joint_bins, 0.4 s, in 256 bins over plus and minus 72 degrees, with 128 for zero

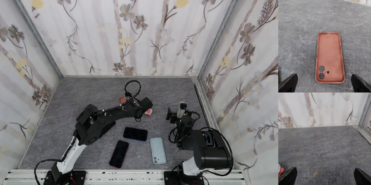R joints -2 87 11 63 -1 3, 362 -309 112, 97 0 -23, -1 -100 -5, 95. L joints -51 135 108 -50 -45 -70, 405 -5 68, 66 33 -68, 42 -90 -2, 95. Camera -118 -67 877, 63 -1 -78, 0 -100 1

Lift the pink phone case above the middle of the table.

128 128 128 128 128 128 255 130 136 132 137 129 131 255
